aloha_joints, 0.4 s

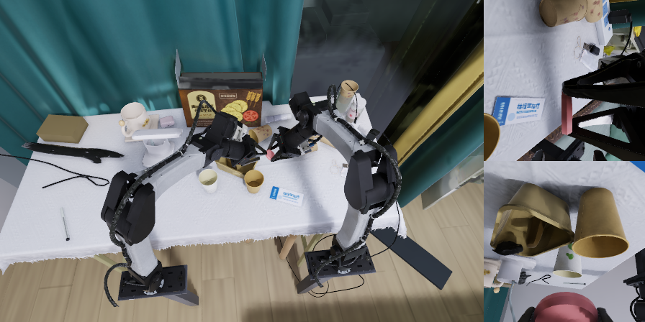R joints 13 104 87 -64 -36 98, 341 -122 171, 1 61 -79, -99 -11 -10, 41. L joints -39 105 82 -21 33 -56, 326 -78 195, 13 -80 -59, -1 -59 80, 34. Camera -146 13 914, 53 -3 -84, -10 -100 -2
[-0.673, 1.830, 1.424, -0.371, 0.575, -0.979, 0.36, 0.219, 1.811, 1.525, -1.109, -0.631, 1.707, 0.44]

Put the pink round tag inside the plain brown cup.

[-0.697, 1.889, 1.452, -0.324, 0.535, -1.001, 0.35, 0.219, 1.811, 1.525, -1.111, -0.631, 1.707, 0.39]
